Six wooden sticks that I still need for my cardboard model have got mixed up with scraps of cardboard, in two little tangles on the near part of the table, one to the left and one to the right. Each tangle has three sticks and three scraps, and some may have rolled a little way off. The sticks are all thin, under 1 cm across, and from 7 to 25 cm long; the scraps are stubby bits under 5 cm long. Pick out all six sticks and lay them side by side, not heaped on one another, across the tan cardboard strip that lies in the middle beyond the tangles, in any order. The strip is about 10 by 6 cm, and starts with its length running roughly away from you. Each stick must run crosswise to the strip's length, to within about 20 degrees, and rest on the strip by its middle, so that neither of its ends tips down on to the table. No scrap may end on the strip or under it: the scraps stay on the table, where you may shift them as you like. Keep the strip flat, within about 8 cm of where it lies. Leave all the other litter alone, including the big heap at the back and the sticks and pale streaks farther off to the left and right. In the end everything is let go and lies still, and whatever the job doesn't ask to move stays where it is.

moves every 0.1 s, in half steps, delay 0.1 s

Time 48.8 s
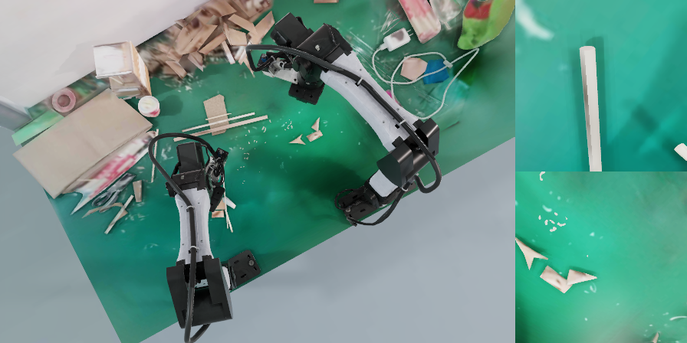C584 R530760326500600499535500594040 L468803270500600499589500455021

L501532494
L501524494
L501524492
L501524492498496499479
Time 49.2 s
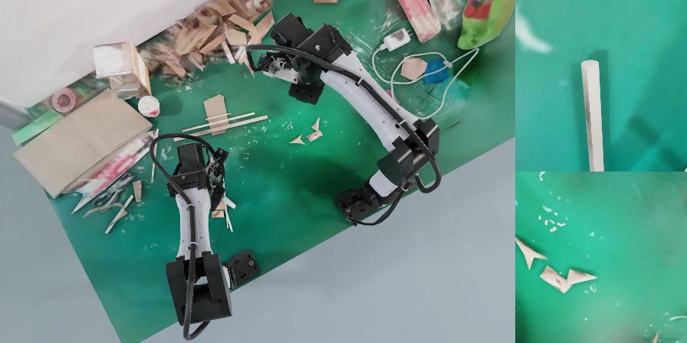C584 R530760326500600499535500594040 L468804270500600500589500455021

L501524492498496499479
L500522489496494500494
L499522487494494499495
L499522487494494499495
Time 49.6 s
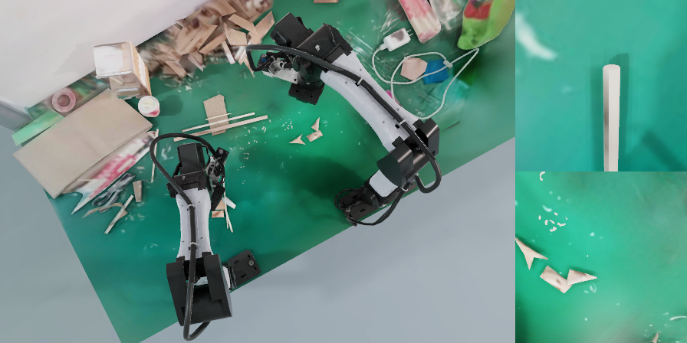C584 R530760326500600499535500594040 L468804270500600501589500455006

L501522487494496499495
L498504495494496499495
L497486501494496499495
L497470503496496500495
L497452507
L496436514504496500495
L495424520510496502495
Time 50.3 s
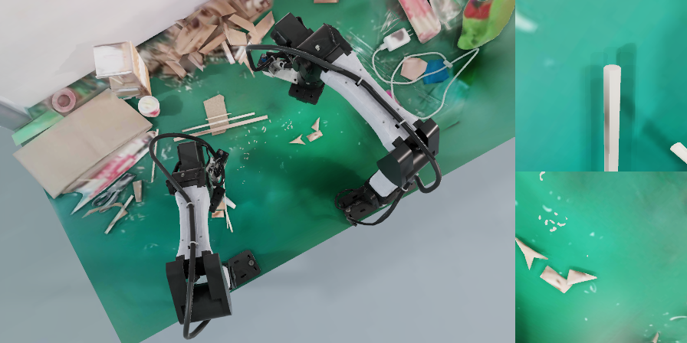C584 R530760326500600499535500594040 L468801268501600493589496455006

L495438522514496502495
L494458524514496502495
L496472518510496502495
L495476515508496501495
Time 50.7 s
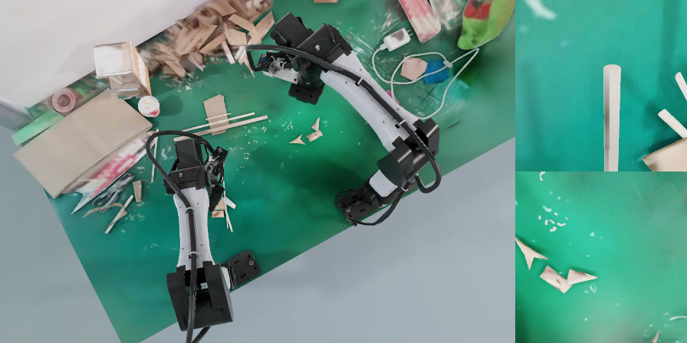C584 R530760326500600499535500594040 L468796269501600496589497455006

L495476515508496501495
L495476515508496501495
L496480514508496501495
L497486507506496501495
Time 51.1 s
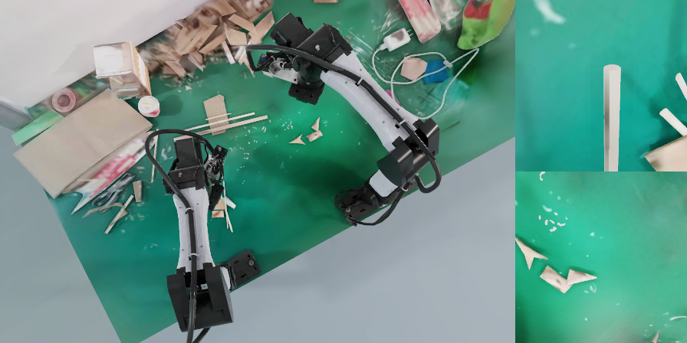C584 R530760326500600499535500594040 L468794270500600498589499455006

L498494504
hold
hold
hold
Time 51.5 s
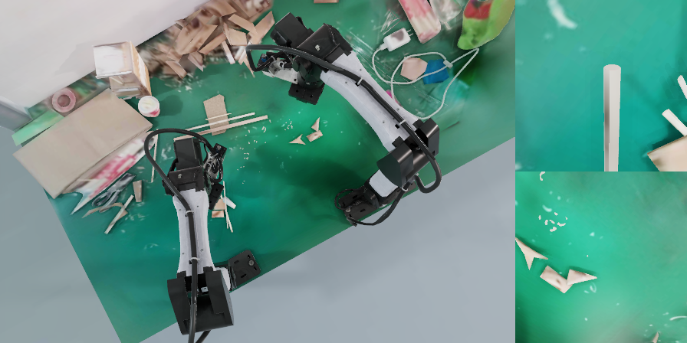C584 R530760326500600499535500594040 L467793271500600499590500456006

L502500525500512500495
L506500551500522500495
L509504572497534501495
L516512577494544499495
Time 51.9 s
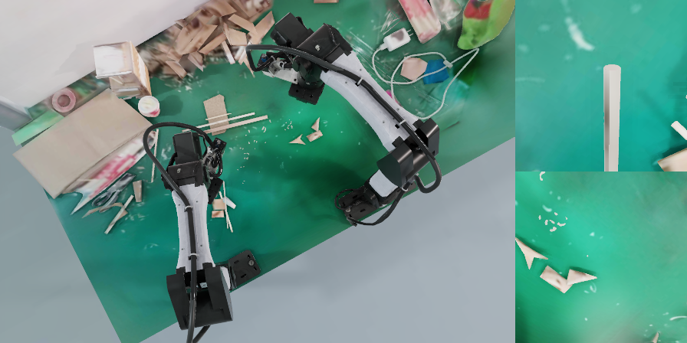C584 R530760326500600499535500594040 L467792277500600501587501452006

L512512560494540499495
L514512561496542500495
L516512566496546500495
L516514558494540499495
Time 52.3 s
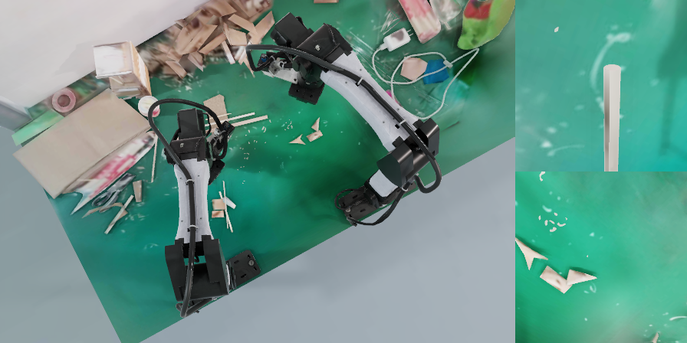C584 R530760326500600500535500594040 L469791290499600502577502436006

L516516558494542499495
L515516564494544499495
L516518558494540499495
L517520560494542499495
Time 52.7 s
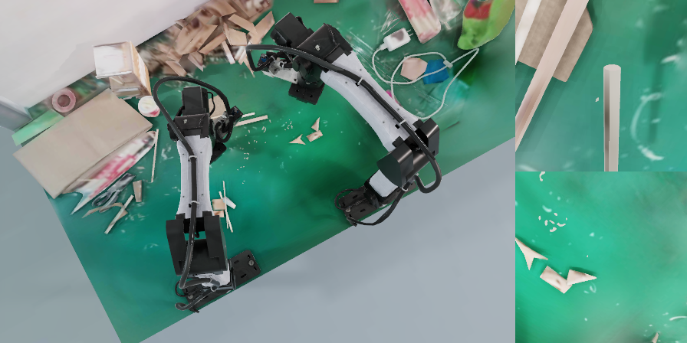C584 R530760326500600500535500594040 L470791302499600502565502424006

L517518565494546499495
L516520558494540499495
L517520560494544499495
L519522565494546499495
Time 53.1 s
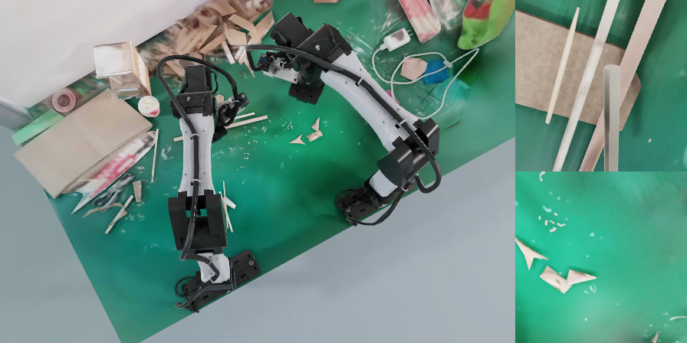C584 R530760326500600500535500594040 L471790311499600501551501414006

L518524558496542500495
L517536549494538499495
L517542540492534499495
L515548540494532499495
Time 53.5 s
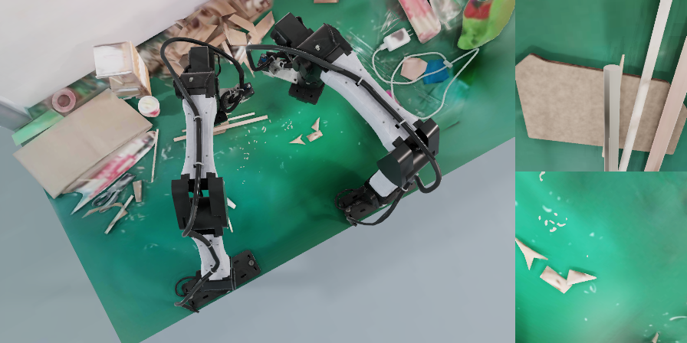C584 R530760326500600500535500594040 L472791323499600502536503407006

L515546526492528499495
L515546511492520499495
L514546502494514499495
L513548495492512499495
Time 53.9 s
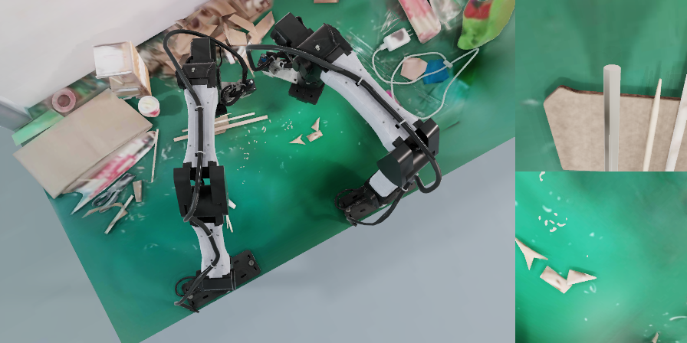C584 R530760326500600500535500594040 L473794326499600502529502404006

L512552492492510499495
L512558488489508500495
L512564483487508499495
L512564483487508499495
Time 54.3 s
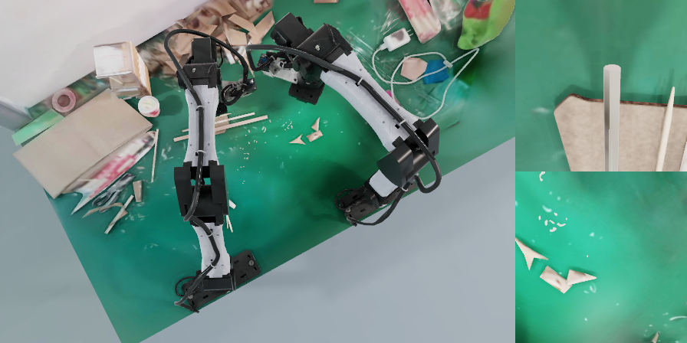C584 R530760326500600500535500594040 L473795328499600504528504404006

L513560482487508499495
L513554482487508499495
L512548483487506499495
L512546483487506499495
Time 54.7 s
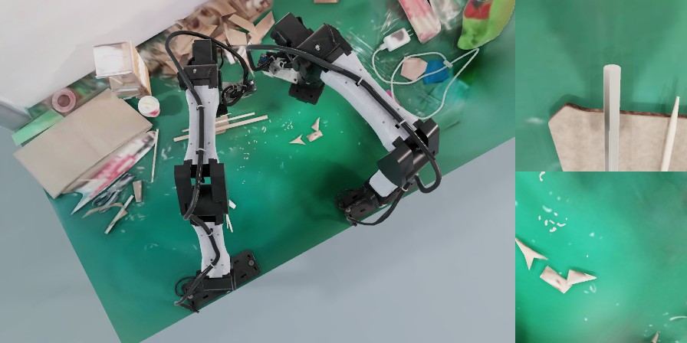C584 R530760326500600500535500594040 L473797327499600504528504404006

L512546483487506499495
L509538484489506500495
L506520492494504499495
L503506499
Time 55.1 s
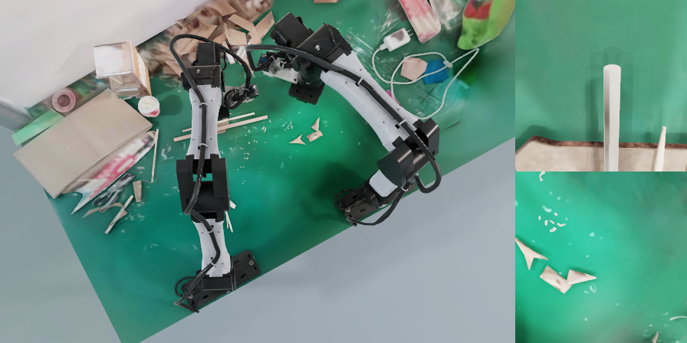C584 R530760326500600500535500594040 L474803325499600498525498403006

hold
hold
L500500500501500498514
L500500500501500498506
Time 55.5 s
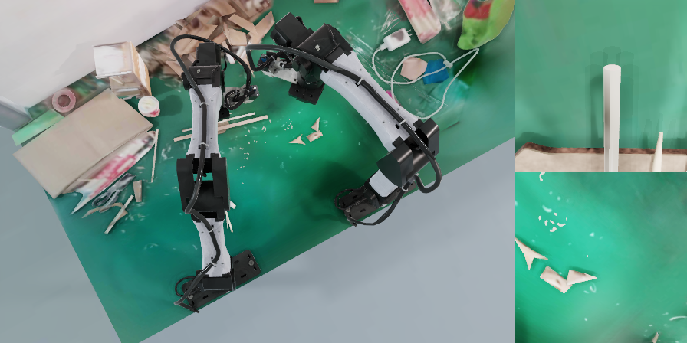C584 R530760326500600500535500594040 L474803325499600498525498403008

hold
hold
hold
hold
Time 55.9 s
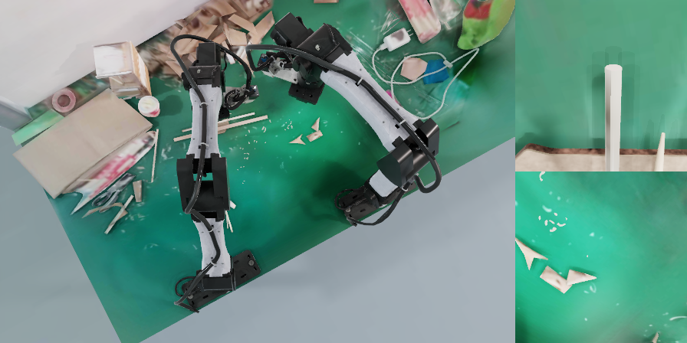C584 R530760326500600499535500594040 L474803325499600498525498403011

hold
L500486504504500500500
L499474506506500501500
L500452511513500499500
L500430515520500500500
L502416496518486499500
L504408477516472498500
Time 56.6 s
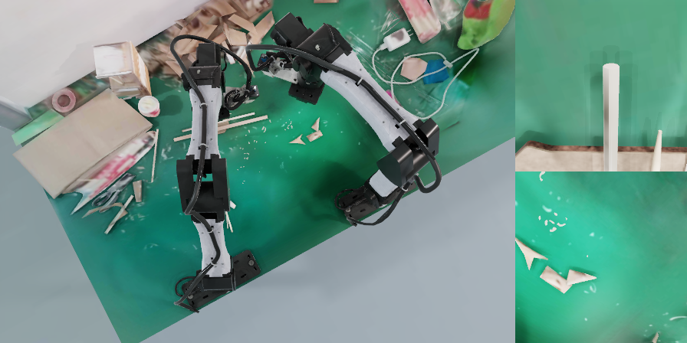C584 R530760326500600499535500594040 L474800325500600501525501403011

L505426454512458499517
L507446442508448497517
L508464438506442496508
L512468440509438495500
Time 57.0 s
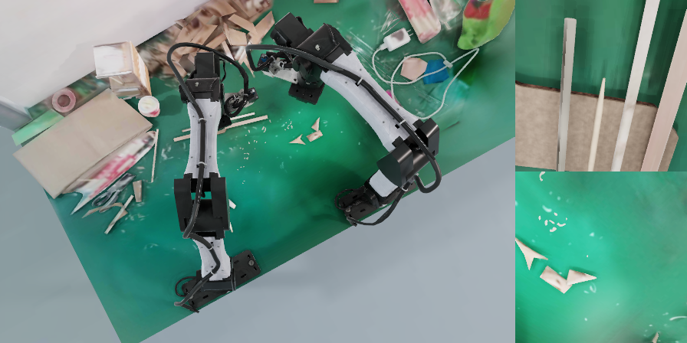C584 R530760326500600499535500594040 L474794316500600502544502410027

L512468440509436495500
L514466439509436495500
L514468440511436496500
L512472440511436496500
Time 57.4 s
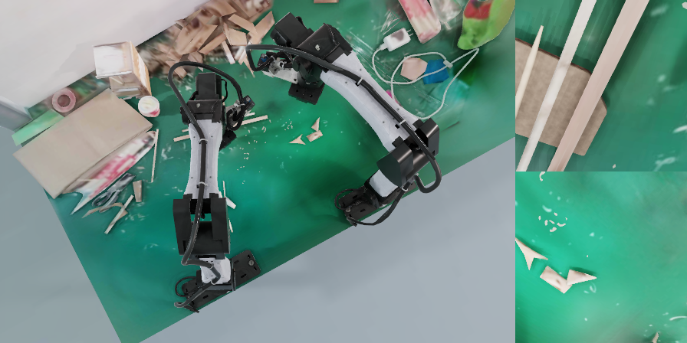C584 R530760326500600499535500594040 L476793304500600502568501427028

L509472441509436495500
L509474441509436495500
L511476441511436496500
L512476440511436496500
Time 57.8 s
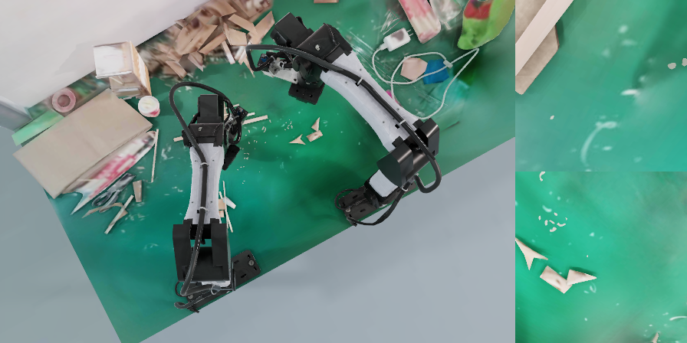C584 R530760326500600499535500594040 L477793292501600503586501449028

L509478441511436496500
L508478442512436497500
L509480445510438498500
L506482452510444498500
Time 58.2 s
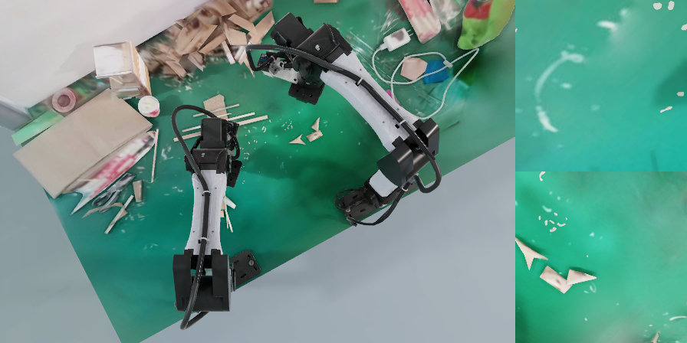C584 R530760326500600499535500594040 L479792281501600506597500476028

L502484461509450500500
L501492470508460501500
L500498480508468501500
L498500486507474503500
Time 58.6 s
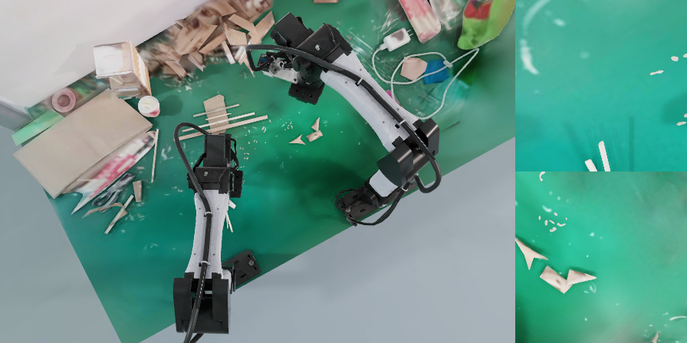C584 R530760326500600499535500594040 L480792275501600507600499495028

L496498489507478503500
L495498491507482503500
L495498491509482504500
L495498491507484503500
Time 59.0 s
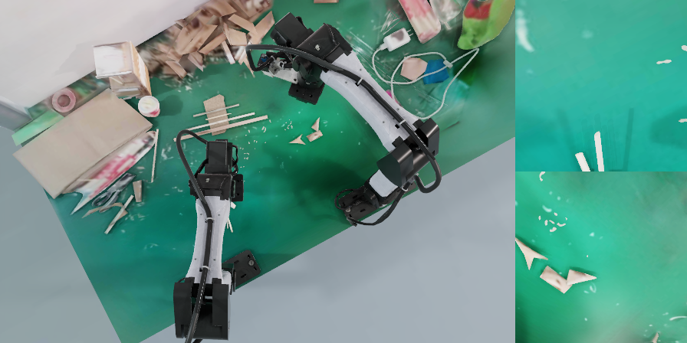C584 R530760326500600499535500594040 L481794272501600508600498503028

L495494496506486505500
L493490501506490505500
L494488504508492506500
L491488505508494506500
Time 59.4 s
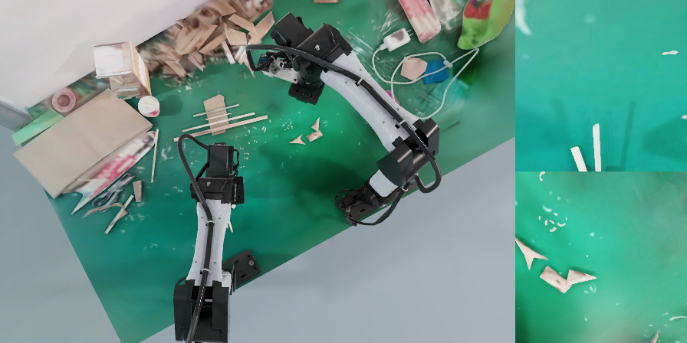C584 R530760326500600499535500594040 L481795271501600507600498507028

L491488505508494506500
L491488505506496505500
L494490504506496505500
L495494502
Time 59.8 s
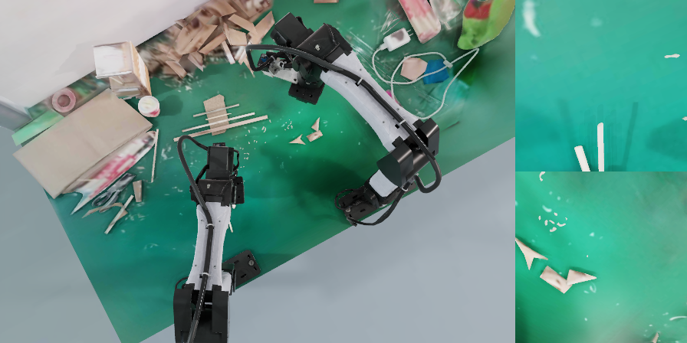C584 R530760326500600499535500594040 L481794271500599510600499508028

L497496501
hold
hold
hold
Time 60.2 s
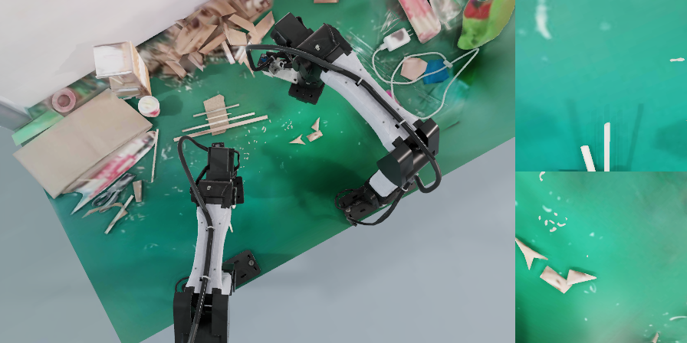C584 R530760326500600499535500594040 L480793272498599511600501509028

L499516506498502499491
L497526512498502499491
L495534511496502498495
L495534502494502499500
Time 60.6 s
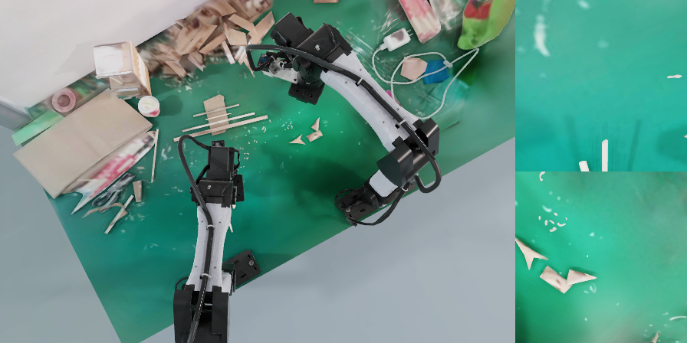C584 R530760326500600499535500594040 L480795274498599514600500509019

L496530498494504499500
L497528497494504499500
L495528496494502499500
L496524494494502499500
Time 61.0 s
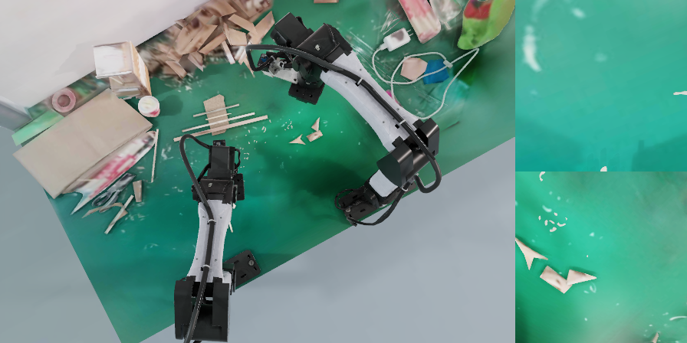C584 R530760326500600499535500594040 L480799275498599514600500508019

L497524497494502499500
L496524500494502499500
L496520498494502499500
L495516496494502499500
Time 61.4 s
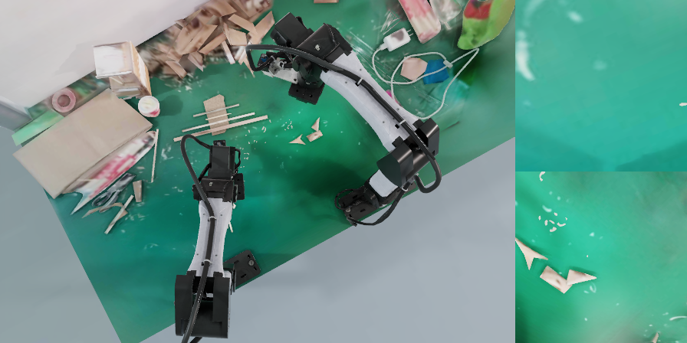C584 R530760326500600499535500594040 L480801275498599513600500508019

L495512496494502499500
L495510496494502499500
L495510496494502499500
L497510497
L496508498
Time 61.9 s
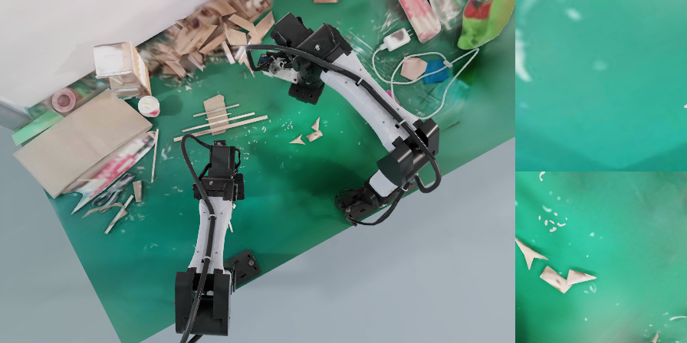C584 R530760326500600499535500594040 L480802275498599512600501508019

hold
hold
hold
hold
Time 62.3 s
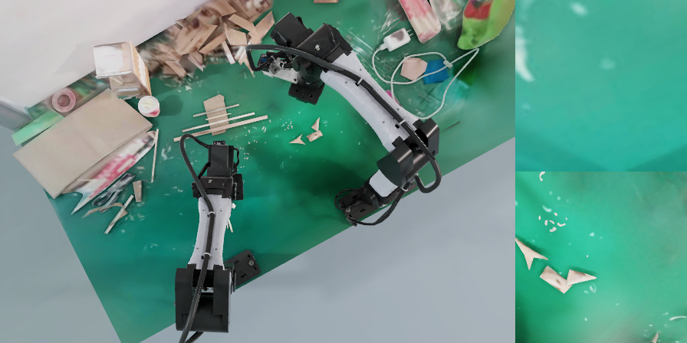C584 R530760326500600499535500594040 L480803274498599511600501507019

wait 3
L501498503
L501498503
L501496503
L501498503501500498481
L501498503501500498481
L501498503
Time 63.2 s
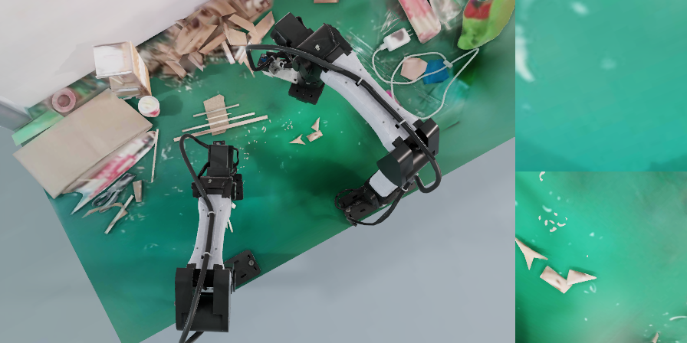C584 R530760326500600499535500594040 L479803274498599510600501508003

L501498503
L501498503
hold
L501490507
L500484511
L500474509
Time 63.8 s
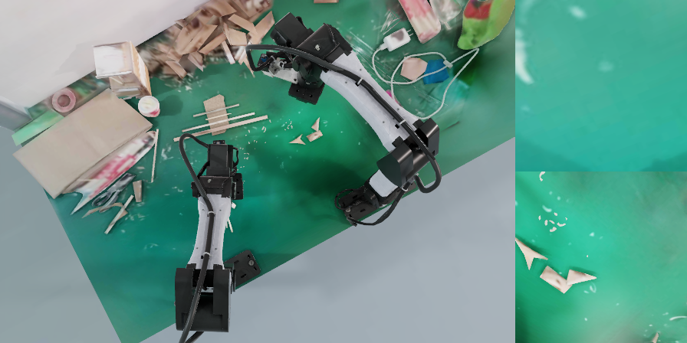C584 R530760326500600499535500594040 L480801275499599511600500507003

L501468503
L501458498
L501450498
L501460503506500501497
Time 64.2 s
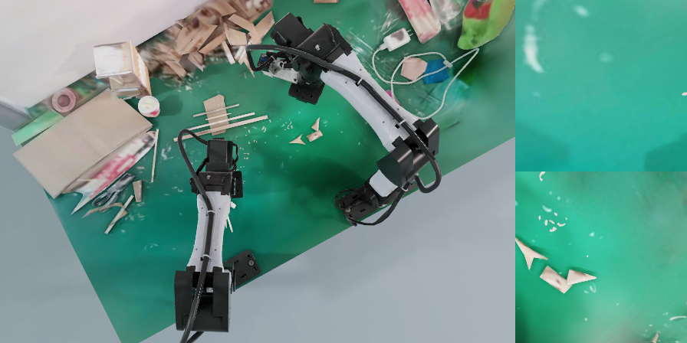C584 R530760326500600499535500594040 L480797274499600507600501507003

L501472507508500501497
L501486503
L501490498
L500490500
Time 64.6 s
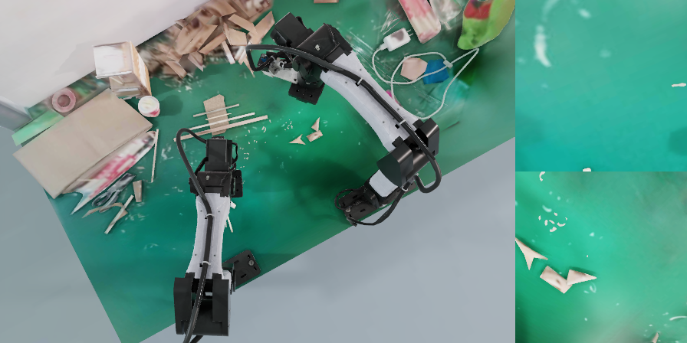C584 R530760326500600499535500594040 L480795275499600509600500507003

L500490500
L498492499
L498494499
hold
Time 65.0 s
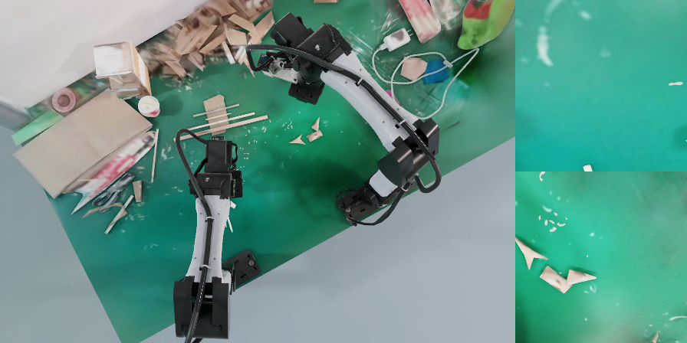C584 R530760326500600499535500594040 L480793275499599511600500507003

hold
hold
L502500521500514500497
L505500544498530499497
L507502562496544500497
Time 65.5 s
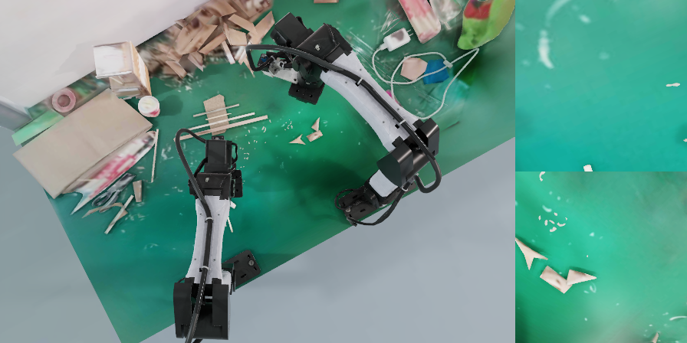C584 R530760326500600499535500594040 L480792278499599512600501503003

L508510565491554500497
L511512564491558500497
L513512565491560500497
L513512565489560500497
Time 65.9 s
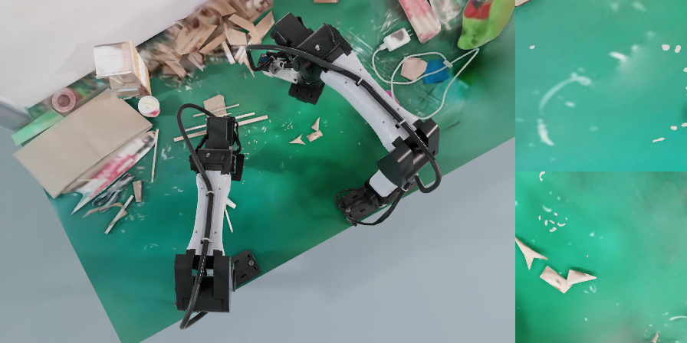C584 R530760326500600499535500594040 L481791290500600510598502478003

L513514563490562498497
L513516565492562499497
L513516563492562499497
L513516565492562499497
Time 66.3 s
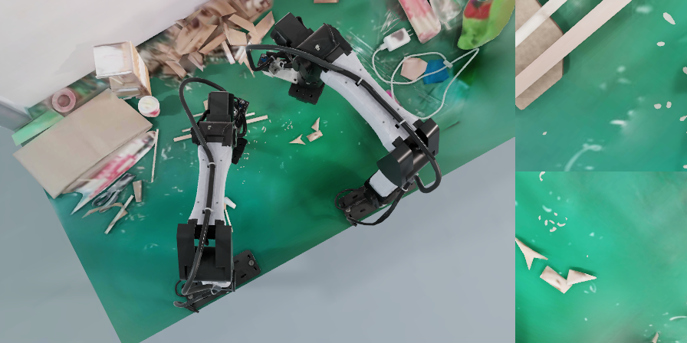C584 R530760326500600499535500594040 L482791301501600506588502452003

L514518566492562499497
L514520566491562500497
L514520566491562500497
L514522566493562501497
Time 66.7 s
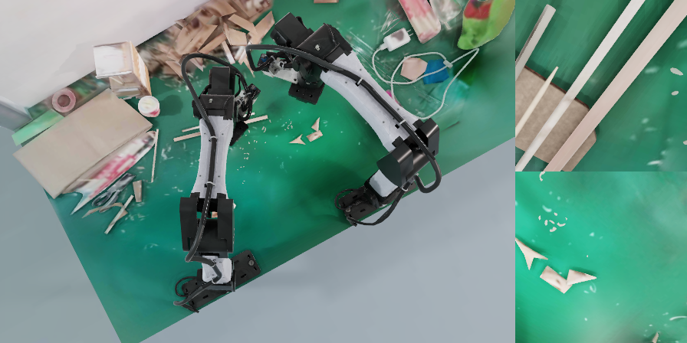C584 R530760326500600499535500594040 L482790313501600503571502430003

L516522566493564501497
L517524565493564501497
L519526565492564503497
L516538558492558503497
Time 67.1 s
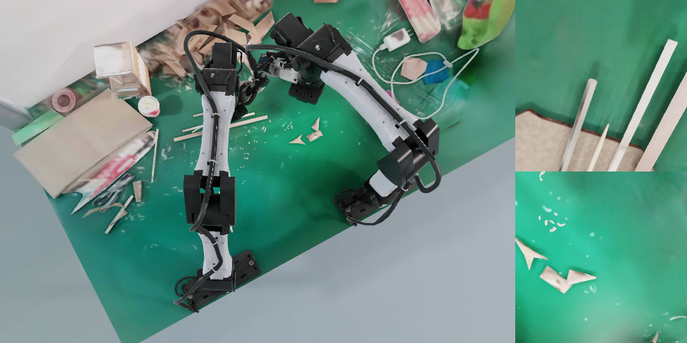C584 R530760326500600499535500594040 L483790325501600502548501413003

L514550548494552504497
L511554534494542504497
L510546516492530503497
L511546505493520501497
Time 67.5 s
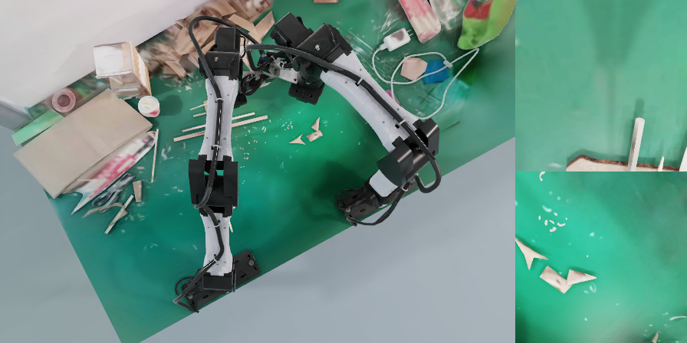C584 R530760326500600499535500594040 L484793332500600502530502405003

L509546500494512499497
L509552495491510500497
L508558493491508500497
L508562488489506500497
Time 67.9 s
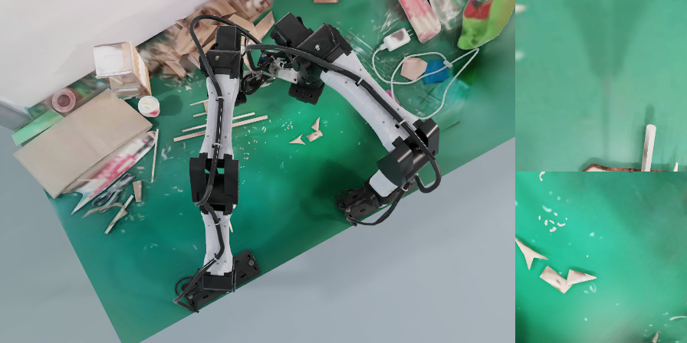C584 R530760326500600499535500594040 L484794334500600504527504404003

L509566484487506501497
L507564484487504501497
L509560484487504501497
L507556484487504501497
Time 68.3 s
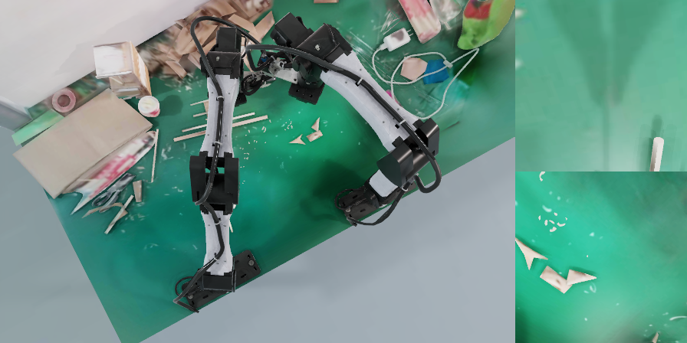C584 R530760326500600499535500594040 L484797334500600504527504404003

L509552484489504500497
L509548484489504500497
L507546484489504500497
L509542484489504500497
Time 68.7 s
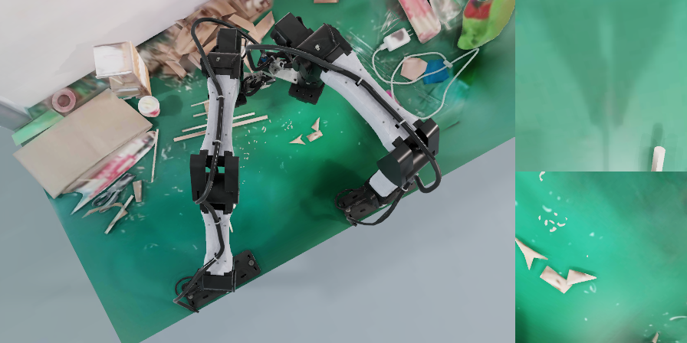C584 R530760326500600499535500594040 L484798333500600503527503404003

L508538488491504500497
L506528492494504499497
L502512496
hold
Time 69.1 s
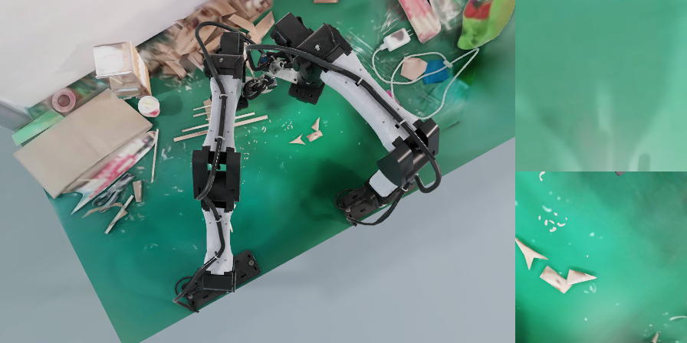C584 R530760326500600499535500594040 L485803332499600499525499403003

hold
hold
hold
L500498500500500500514
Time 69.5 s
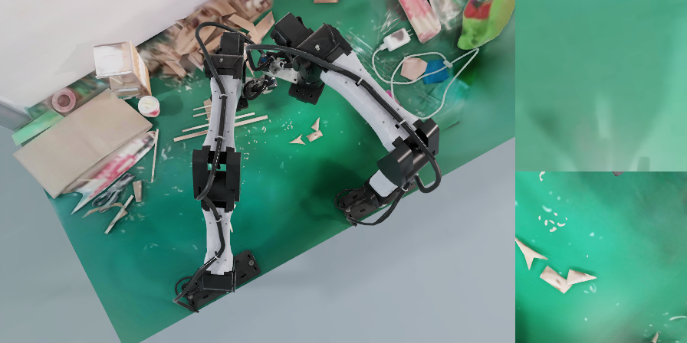C584 R530760326500600499535500594040 L485803332499600499524499403003

L500498500500500500507
hold
hold
hold
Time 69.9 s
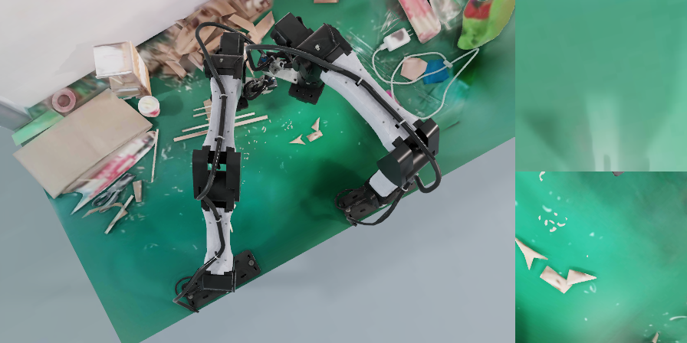C584 R530760326500600499535500594040 L485803332499600499524499403010

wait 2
L501484503503500499500
L502474505505498498500
L502452510512500499500
L502430514518500499500
L501416492516488498500
L501406470513476499500
L499422445511460500520
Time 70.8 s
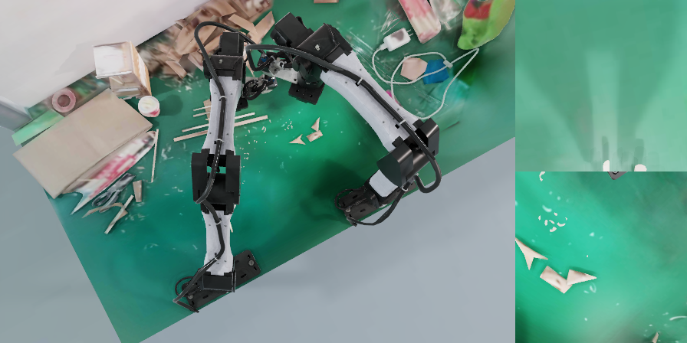C584 R530760326500600499535500594040 L485797330500600501527502404010

L500446428506450501520
L500464421506444501510
L498472420505442502500
L496470421505440502500
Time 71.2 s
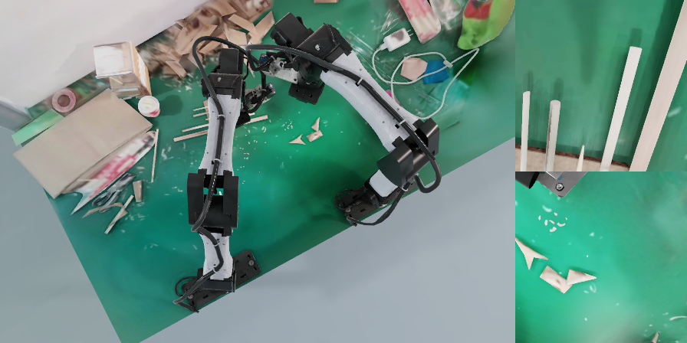C584 R530760326500600499535500594040 L485794316499600500548501412029

L496470421507438503500
L495472423507438503500
L495474423507438503500
L495476423507438503500
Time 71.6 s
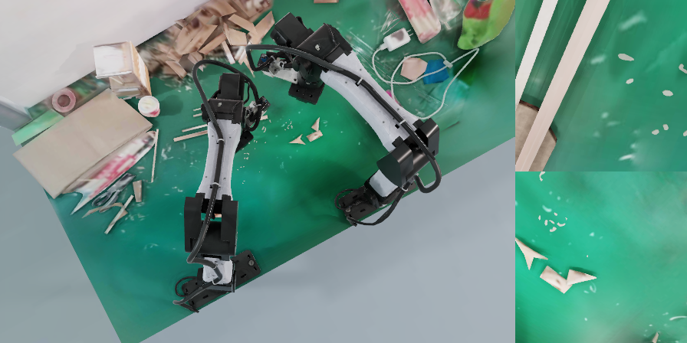C584 R530760326500600499535500594040 L485793301499600499570500429029

L495478423507438503500
L495480423507438503500
L492482424507436503500
L493484422505436502500
